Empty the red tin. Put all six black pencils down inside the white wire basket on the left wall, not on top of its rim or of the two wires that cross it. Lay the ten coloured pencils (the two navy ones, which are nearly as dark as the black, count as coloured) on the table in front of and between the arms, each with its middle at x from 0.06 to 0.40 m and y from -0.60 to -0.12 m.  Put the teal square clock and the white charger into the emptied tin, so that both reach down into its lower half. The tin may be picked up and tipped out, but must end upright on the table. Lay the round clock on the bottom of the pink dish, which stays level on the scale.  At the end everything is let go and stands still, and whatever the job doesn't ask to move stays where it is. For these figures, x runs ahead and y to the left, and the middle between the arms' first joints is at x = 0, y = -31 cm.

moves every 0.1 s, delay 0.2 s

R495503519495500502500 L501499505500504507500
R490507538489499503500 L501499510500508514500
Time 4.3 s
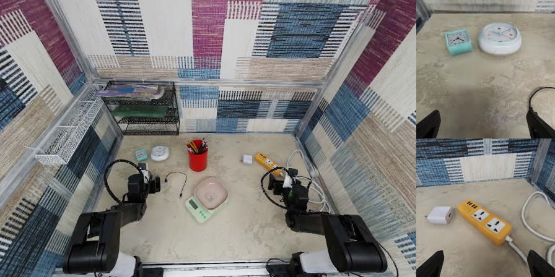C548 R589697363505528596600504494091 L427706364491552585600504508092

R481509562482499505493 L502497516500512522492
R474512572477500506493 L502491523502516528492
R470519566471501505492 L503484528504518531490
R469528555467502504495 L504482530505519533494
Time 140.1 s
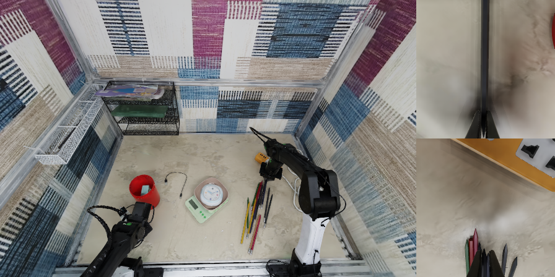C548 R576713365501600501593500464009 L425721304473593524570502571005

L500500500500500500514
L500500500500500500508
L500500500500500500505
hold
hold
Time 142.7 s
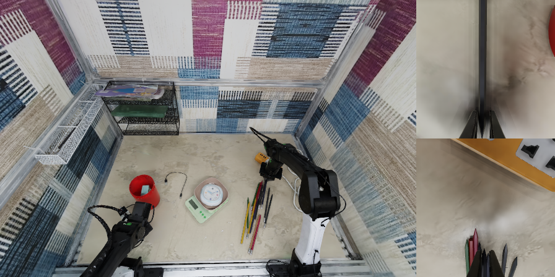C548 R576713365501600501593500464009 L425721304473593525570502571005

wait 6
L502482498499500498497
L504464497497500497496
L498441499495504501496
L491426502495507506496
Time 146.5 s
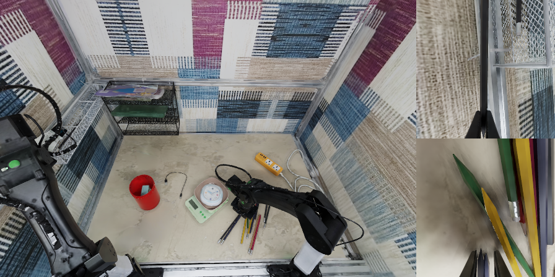C548 R541720323504600499577496437019 L366613323425555536555583490005

R499473501
R500481500 L501501498
R499486500 L501501498
R498487501 L501501498
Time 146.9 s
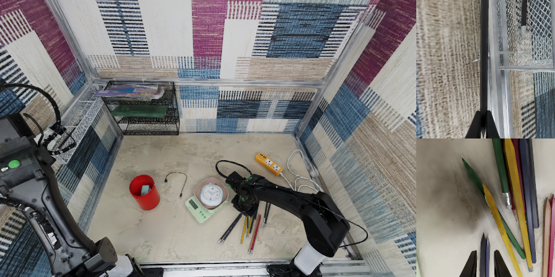C548 R541715324504600499577496437019 L366612323424554537554583491005

R497487503502500503500 L501501498
R496488504503500503500 L501501498
R497489503503500503500 L501501499
R498493502
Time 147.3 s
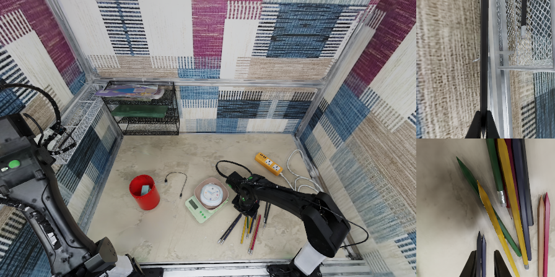C548 R541713324504600499577496437019 L366613323424554537554583491005

R499497501
hold
hold
hold
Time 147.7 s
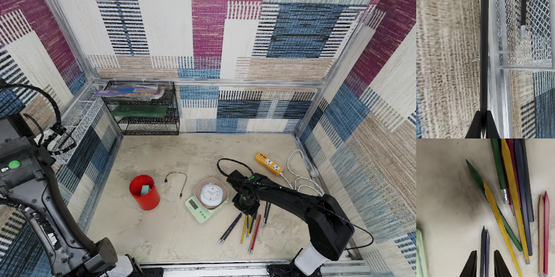C548 R540711324503600501577499436019 L366613323424554537554583491005

hold
R513500514499496500500 L501501500493500501496
R527499529499493500500 L502502500486500502496
R543499548499489500500 L502502501477500504496
R553501557498484500500 L500507502471500505496
R552505555497480499494 L498516511472498503496
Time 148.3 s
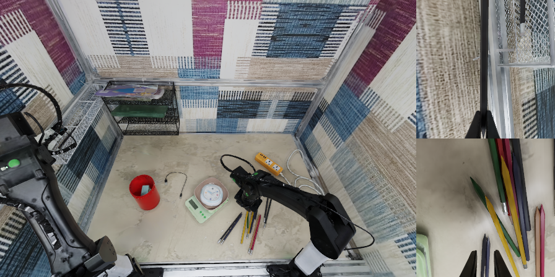C548 R549709335502600503578501438019 L367610324423554533551584482005

R549505550497478499494 L497522518476497501496
R539505540497479500495 L497524528486497499496
R532505533497480500500 L496526533493496497496
R522507522496484501500 L496523534500495496496
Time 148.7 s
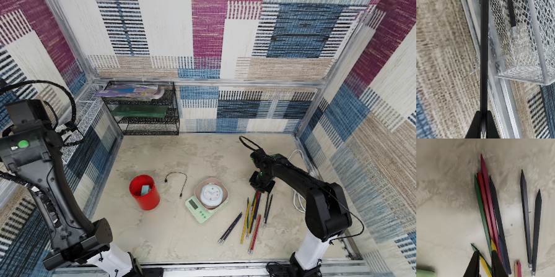C548 R566708353502600504586500448013 L367615333422558524550580467005

R516508516496487501500 L496519536505495497496
R507509506496491501500 L496517533507495497496
R503508502496494501500 L497516532509496497496
R500508499496496501500 L495514529509496497496
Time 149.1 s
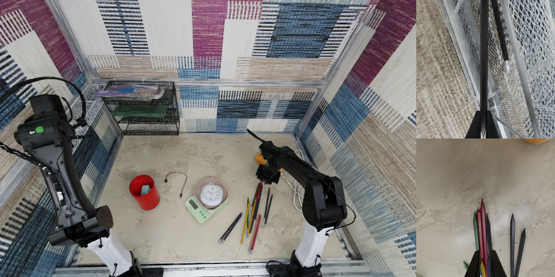C548 R571708359502600503591499458012 L367620342424560524553579470005

R500508500497497502500 L496515528508497497496
R499509500497498502500 L497512522505498497514
R500510499497499502500 L498511517503499498508
R500508500 L498509514502499498505
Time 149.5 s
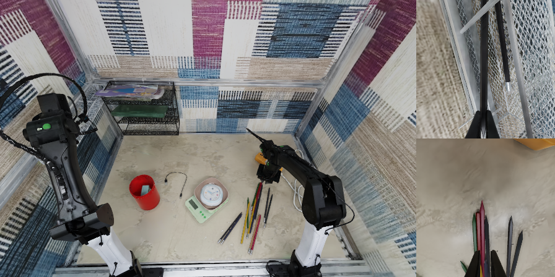C548 R571708358502600502592499460012 L366622347424560526555580477011

R500505500 L499506511
L499506510
L499506510
L500506508
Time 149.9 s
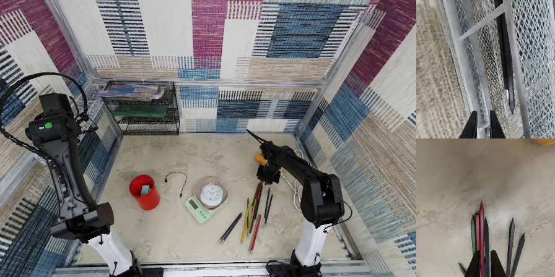C548 R571710358501600500592499461012 L366623348424560526556580478013

L506491500508501502500
L511474493516501506500
L536467479520501504500
L560463468522500501500
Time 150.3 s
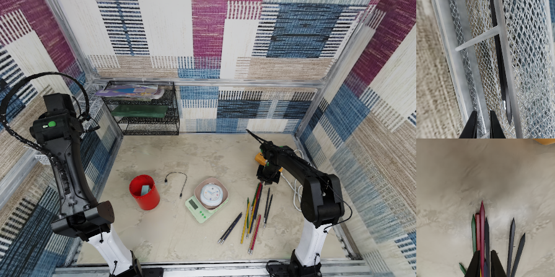C548 R571710358501600500592499461012 L368624350424558529555581482013

L574474463522500495500
L575491457520499490500
L566523456512500483500
L560546459507502478500
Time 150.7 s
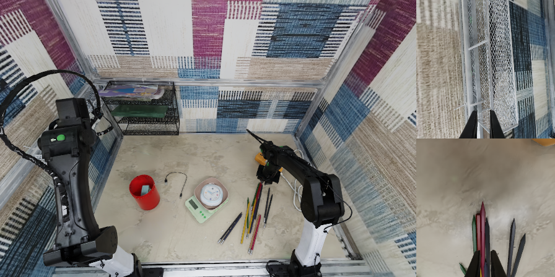C548 R571710358500600500592500461012 L394616342431554549559580496013

L557558462505504475500
L560560466505506473500
L563558468506507473500
L564555470506507473500
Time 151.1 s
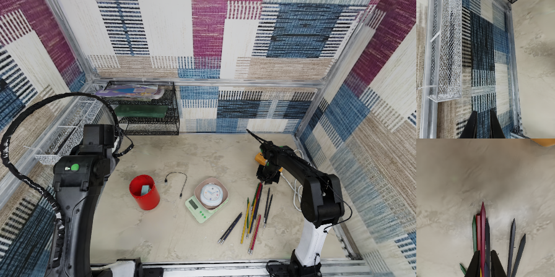C548 R571710358500600500592500461012 L411632332446564554574567494013

L563555471503507475500
L562553473501507476500
L562553473497506479500
L562552472494506482500
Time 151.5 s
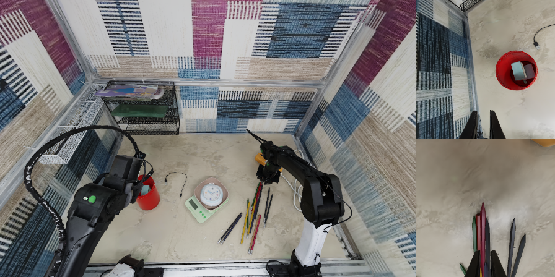C548 R571710358500600500592500461012 L434650323472574561586547482013

L562552472490506486500
L560552471487505489500
L559552472483505492500
L560553472481507494500
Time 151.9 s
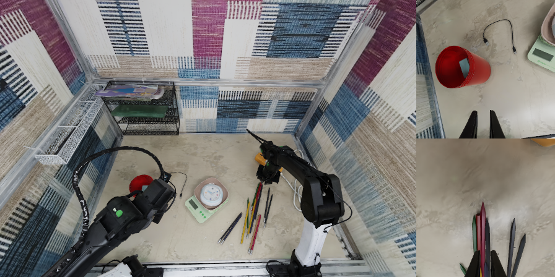C548 R571710358500600500592500461012 L457667314492583556588532465013

L561553471479508496500
L563552470479510496500
L565552469478512496500
L564552468478513496500
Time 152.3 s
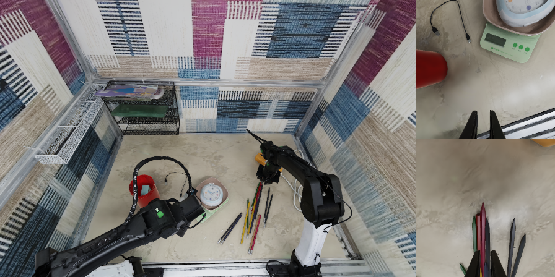C548 R571710358500600500592500461012 L479684305500593537584520450013

L560551470480512497500
L556549472482511497500
L546543478488508497500
L538536484493504496500
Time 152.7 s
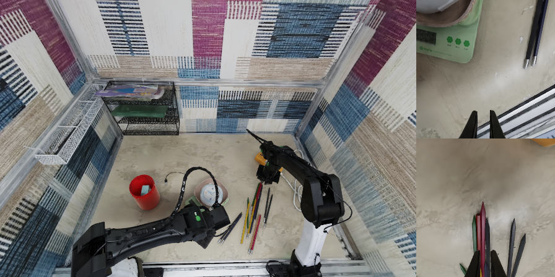C548 R571710358500600500592500461012 L500705295504599514576506435013

L527524490497502496500
L518519493
L508511497
L500506498
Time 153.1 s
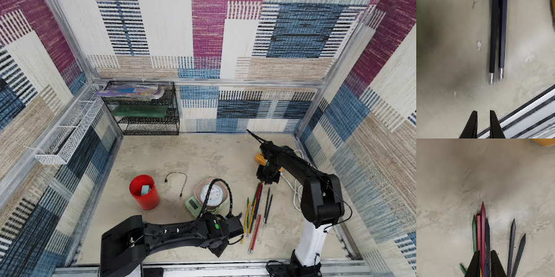C548 R571710358500600500592500461012 L510713292509599510574500433013

L495503499
L492502498
L491503498500501503500
L491503498500501504500
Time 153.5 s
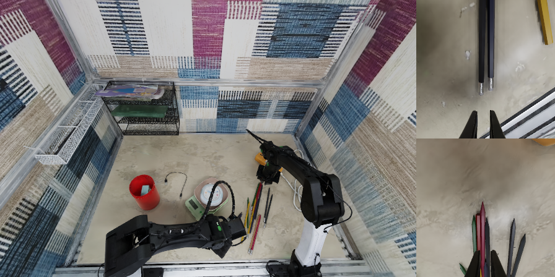C548 R571710358500600500592500461012 L512714291511599510575499433013

L491503498500501504500
L491503498500501504500
L492503498500501503500
L493502499
L495501500
L498499501
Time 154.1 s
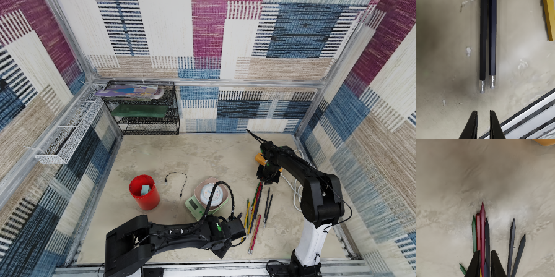C548 R571710358500600500592500461012 L510715291508599509575500433013

L500498502
L500498502
L501498502
L501498501
L501498501
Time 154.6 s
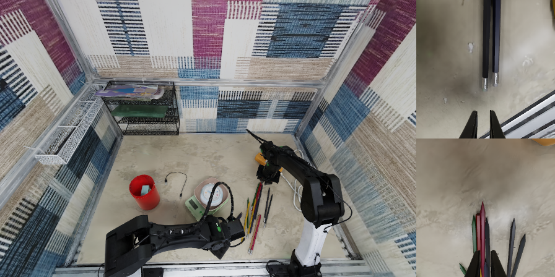C548 R571710358501600500592500461012 L509715291508599509574501433013

L501498501
L501498501
L501498500
L501498500
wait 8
R509506508 L501505500497500503500
R517512515 L502510499495500505500
R522517520501500500505 L504512498494500506500
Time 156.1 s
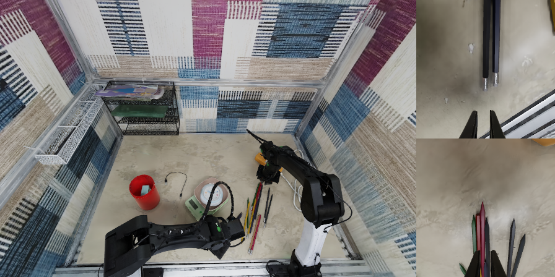C548 R571710358501600500592499460012 L509714291508599510574501433013

R521519524502499500505 L504515497493501506500
R510514521503498500500 L501513497494501505500
R503511518504497500500 L500509497495500503500
R498505514504497500500 L501510498496500502500
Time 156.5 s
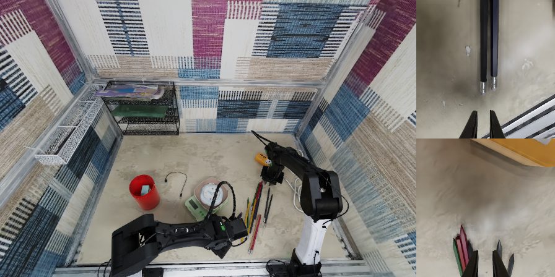C548 R579717361501600497591498458016 L510716291504600507574502432013

R498502511504498501500 L502513499496500501500
R498503508503498500500 L501516499497500502500
R498505506 L501518499497500502500
R497507504 L501517498497500502500
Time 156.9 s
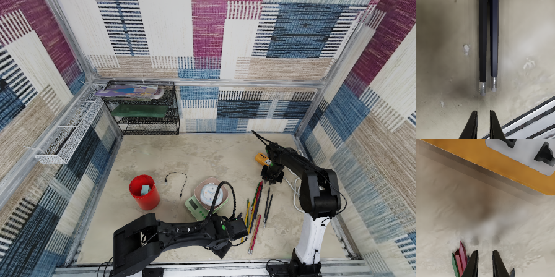C548 R579718364501600500591499458016 L510717291503600506574502432013

R498508502 L500515498497500501500
R498507501 L503513502497500501500
R498506502 L506513505497500502500
R496505503 L509513509497500502500
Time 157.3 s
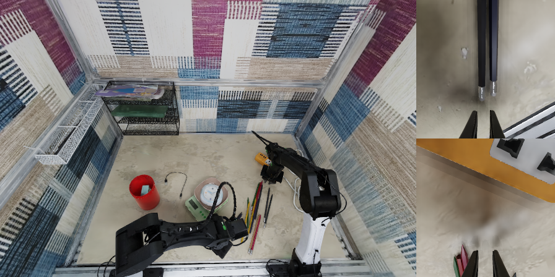C548 R579719364501600501591499459016 L511718291503600506574502432013

R494505503 L513511511497500501500
R493504504 L514508512497500500500
R491501505 L514507511497501501500
R489499507 L513508510497501501500
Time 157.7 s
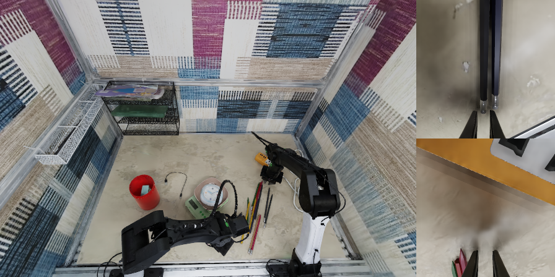C548 R579721364501600500591499459016 L514719295503600507574502433013

R489498508 L511509509496501502500
R491497508 L506510505496501502500
R493497507 L502510501496501502500
R494497506 L499509497501501498500
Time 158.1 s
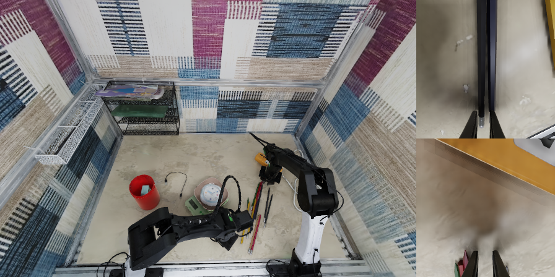C548 R578721364502600500592498460016 L518719299504600507574502433013

R494497506 L499509496505500494500
R494497506 L498508495510500490500
R495497505 L500503497514500486500
R498498502 L506500500514499485500
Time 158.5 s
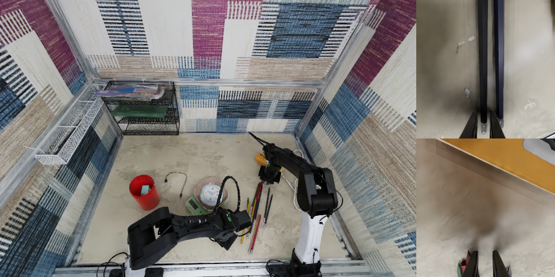C548 R577721366501600501592499460016 L515721297508599511573502432013

L509499503513498485500
L511500505511498488500
L510500505509498489500
L510500505506498492500
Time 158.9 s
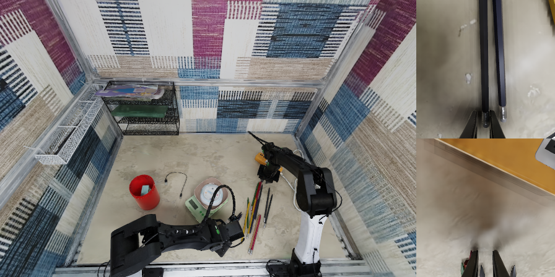C548 R576721366501600501592499460016 L514721296518596522572502431013

L508500505504498494500
L507500504502498496488
L506501502501498497488
L504502501501498497500
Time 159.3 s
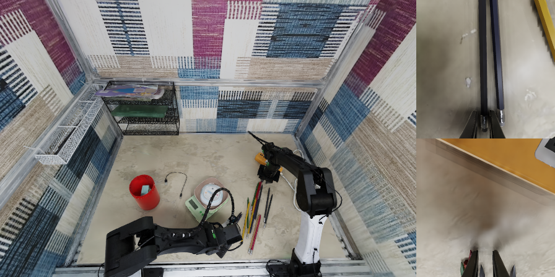C548 R576721366501600501592499460016 L515721297522594526573502431005

L503502501
L502502500
L501502500
L500502499
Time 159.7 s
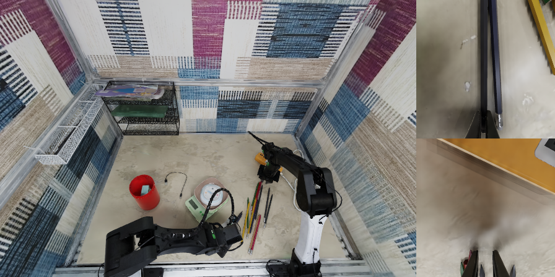C548 R576721366501600501592499460016 L516721297524593527574501432005

L499502499
L499502499
L499502499
L499502499
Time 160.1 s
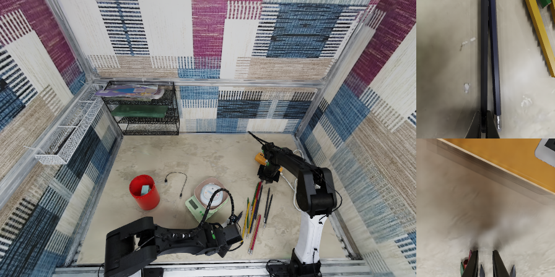C548 R576721366501600501592499460016 L517721297524593527574500433005

L499502499
L499502500
L499502500
L499502499
L499502499
L499502499
L499502500
L499502500
L499502500
L499502499
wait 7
R498500498 L498483498498500502497
R497500495 L496465495497500504497
R495500492 L481447499499497505497
R494500489 L471431505502494502497
R492497488 L449426513508489501497
R491497485 L434428521512485502497
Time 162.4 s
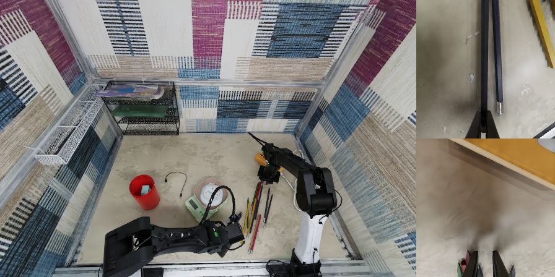C548 R576721365501600500591499460016 L513713296518595525574504433005

R490497484 L424435528515482503497
R491497484 L418441529516481505497
R491497485 L415444527516482507497
R491497485 L413446525516482507497
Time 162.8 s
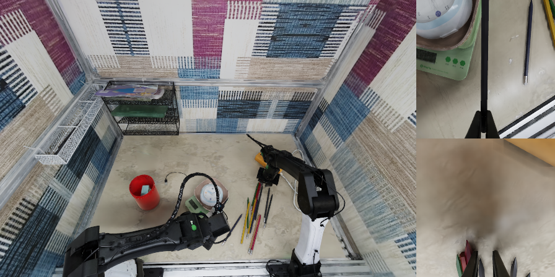C548 R574721361502600500592499460016 L494692303514591538583510445005

R493497489 L414445524516483507497
R495497493 L416442524517484507497
R497497496500500501483 L418437523516486508497
R498498496500500501483 L419435521516487509497
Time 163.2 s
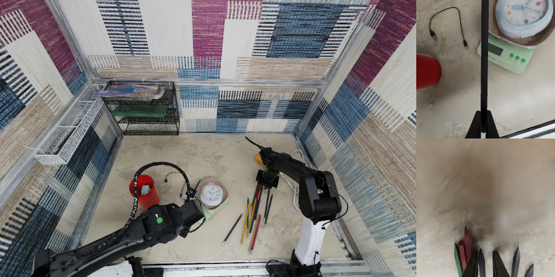C548 R573721358502600500592499460011 L466677312498585553592522467005

R498497496500500501495 L420435516513488512497
R498498496 L421435512511490515497
R498497496 L423435508508492518497
R499497496 L424434505506493520497
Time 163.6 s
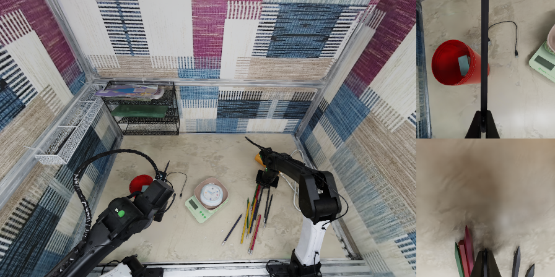C548 R573721358501600500592499460005 L445661318482579559594532486005

R499497496 L427434501502495522497
R499497497 L430434498499496524497
R499497498 L433434496496497525497
R499498500 L435436495494497525497
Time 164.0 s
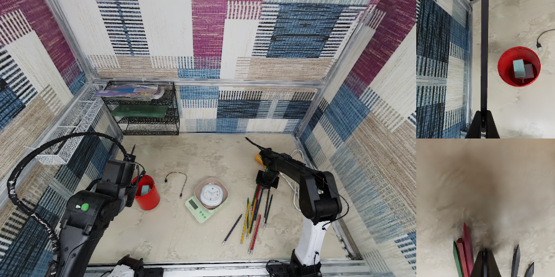C548 R573721357501600500592499460005 L419642321458571557587550502005

R499498501 L434436494493497526497
R499498501 L433435493494496526497
R499498501 L433443493493499524497
R499498501 L433452496492500522497
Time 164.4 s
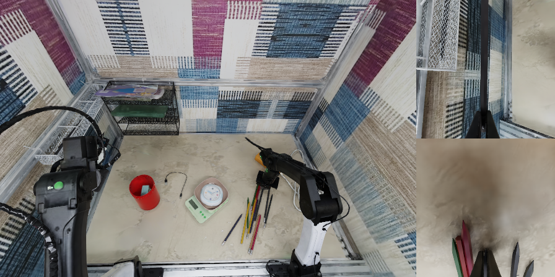C548 R573721357501600499592499460005 L396626323438565545573568503005

L442464500492503518497
L451469505494506515497
L466471506498508512497
L476470504501507511497
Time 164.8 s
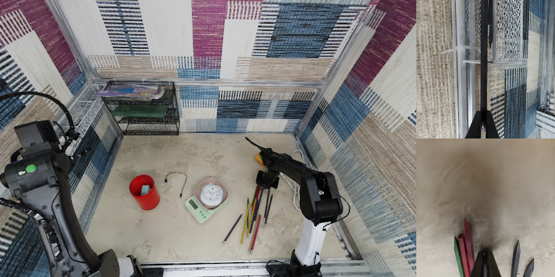C548 R573721357501600500592499460005 L372620322427561531563578492005

L489471502504506509497
L497472501507505508497
L501473500508504507497
L502474499509502506497
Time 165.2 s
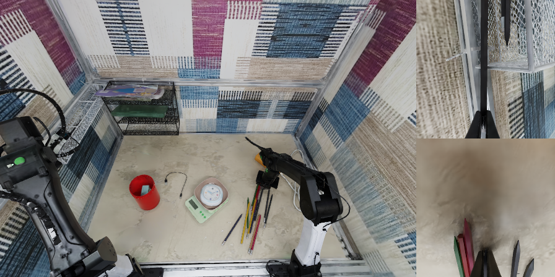C548 R573721357501600500592499460005 L367620323427561531560579486005

L502474498509501506496
L502475497509501506496
L502477497508501505496
L502481496506501504496
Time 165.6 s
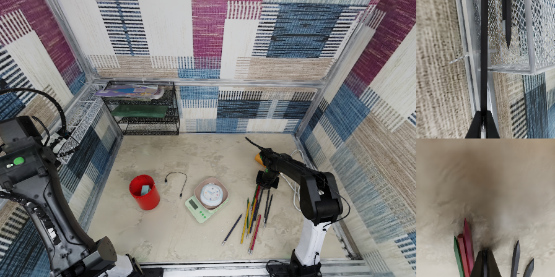C548 R573721357501600500592499460005 L367618324426559533558580487005

L503486496504500503496
L502493498
hold
L500503501
